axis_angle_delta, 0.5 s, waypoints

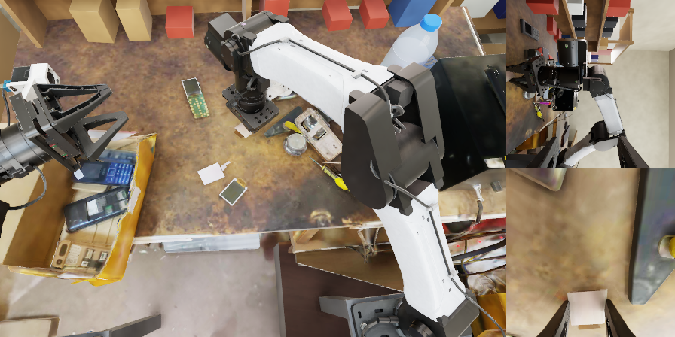R 414 -72 13, 2 -2 -100, -84 -54 -1, 35. L 328 132 237, 45 -89 -2, 3 0 100, 57. Camera 86 -17 590, 36 -8 -93, -11 -99 4

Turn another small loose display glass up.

right position: -0.3 0.5 0.1; rotation: -0.84 -0.54 -0.01 25.5; gripper: 3.3
left position: 0.0 0.0 0.0; rotation: -0.14 -0.99 -0.01 0.1; gripper: 5.8
